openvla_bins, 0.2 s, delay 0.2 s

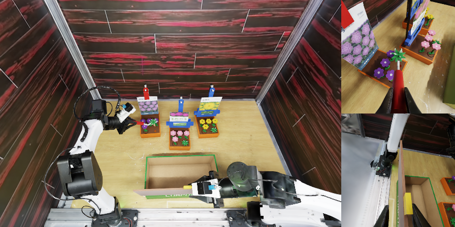R 73 255 565, -87 26 41, -5 -89 46, 33. L -188 45 876, 70 2 71, 51 68 -53, 18. Camera 914, 0 -63 -78

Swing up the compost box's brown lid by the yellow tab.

128 128 128 128 128 128 87 128 128 128 127 129 128 9
